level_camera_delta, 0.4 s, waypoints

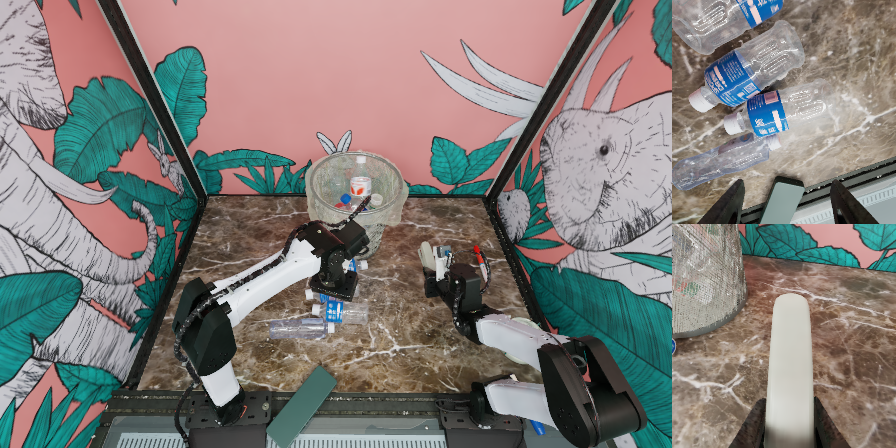R 286 774 464, -13 49 86, 99 -1 15, 29. L 9 711 354, 14 99 7, 94 -11 -33, 56. Camera 884, 0 77 64, 100 -1 0

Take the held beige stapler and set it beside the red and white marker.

R577538572509517501488 L524515497528572509517
